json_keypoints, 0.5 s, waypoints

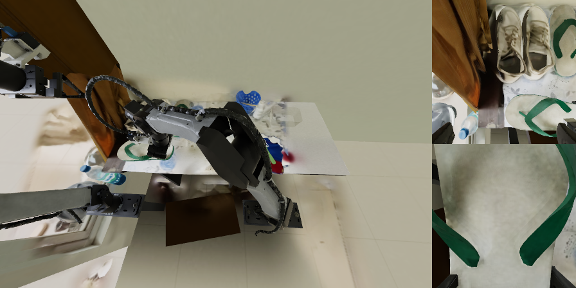R 219 145 87, 1 33 -95, 100 -3 0, 77. L 276 360 323, 49 2 -87, 3 -100 0, 93. Camera -4 -113 553, 49 5 -87, 5 -100 -3
{"right": {"points": [217.4, 106.0, 200.2, 170.7, 146.7, 86.6, 267.7, 143.4, 87.0]}, "left": {"points": [216.7, 357.5, 427.2, 277.6, 303.0, 322.7, 273.9, 416.1, 322.9]}}

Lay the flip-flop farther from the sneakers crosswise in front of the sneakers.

{"right": {"points": [227.8, 117.5, 137.3, 198.3, 164.6, 27.3, 254.7, 165.9, 27.2]}, "left": {"points": [216.6, 357.5, 427.3, 277.5, 303.0, 322.8, 273.9, 416.1, 322.9]}}
